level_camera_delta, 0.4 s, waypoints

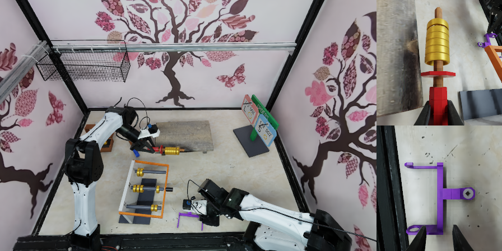R 56 842 229, -42 91 4, 10 0 99, 34. L -164 756 491, 70 68 -22, -10 -20 -97, 20. Camera 889, 0 77 64, 100 0 0

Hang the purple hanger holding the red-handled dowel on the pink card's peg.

R483530503500500501499 L500500500500500500480
